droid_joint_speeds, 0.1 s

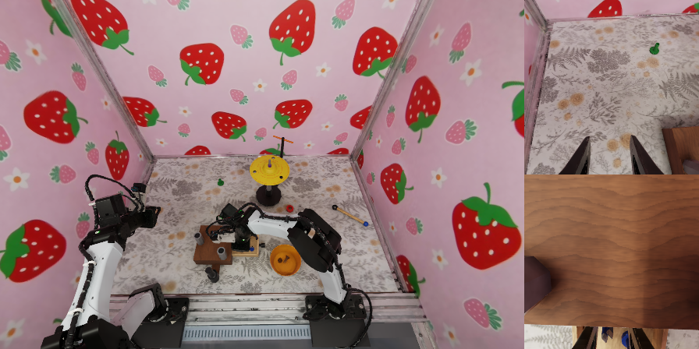R joints 55 114 77 -40 -8 -34, 217 45 38, 1 26 -96, 100 0 1, 29. L joints 17 55 46 -35 16 16, 289 346 205, 75 -7 -66, -9 -100 0, 37. Camera -126 -56 898, 64 0 -77, -1 -100 -1

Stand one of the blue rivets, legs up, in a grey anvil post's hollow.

[0.00, -0.01, -0.05, 0.04, 0.01, 0.00, 0.75, 0.00, 0.00, 0.00, 0.00, 0.00, 0.00, 0.60]
